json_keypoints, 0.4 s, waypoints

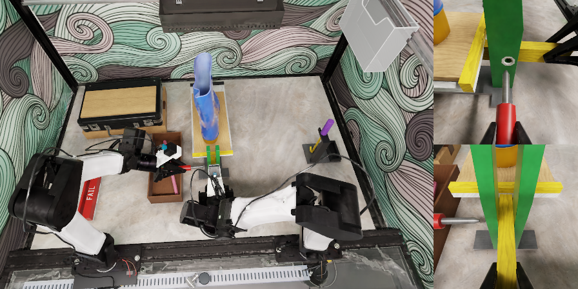R 205 -30 84, 88 1 -48, 2 -100 1, 16. L 264 77 81, 2 -89 -46, -100 -4 4, 17. Camera -124 -23 853, 52 -2 -85, -5 -100 -1
{"right": {"points": [99.5, -31.4, 141.4, 204.5, -11.9, 83.7, 205.2, -48.1, 84.1]}, "left": {"points": [261.3, 183.3, 136.0, 245.3, 76.1, 81.3, 282.6, 77.7, 79.8]}}

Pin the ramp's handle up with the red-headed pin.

{"right": {"points": [102.9, -30.4, 166.1, 205.3, -19.3, 103.7, 205.7, -39.3, 104.0]}, "left": {"points": [266.6, 185.6, 195.1, 258.1, 78.5, 140.8, 278.1, 78.9, 140.4]}}
